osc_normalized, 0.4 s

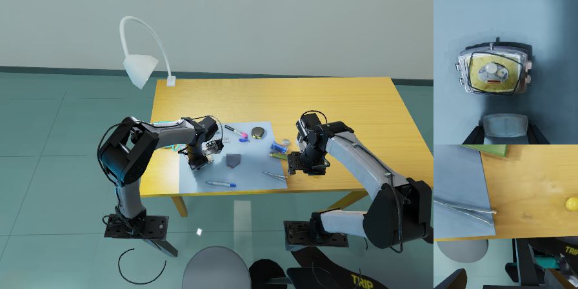R 189 -254 104, -1 1 -100, 1 -100 -1, 69. L 247 123 14, 0 1 -100, -87 -49 0, 42. Camera -160 31 873, 50 1 -86, 4 -100 1

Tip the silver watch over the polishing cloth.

[0.000, 0.000, 0.000, 0.000, 0.000, 0.000, -0.52, -0.008, 0.002, 0.144, 0.011, 0.011, 0.001, -0.11]
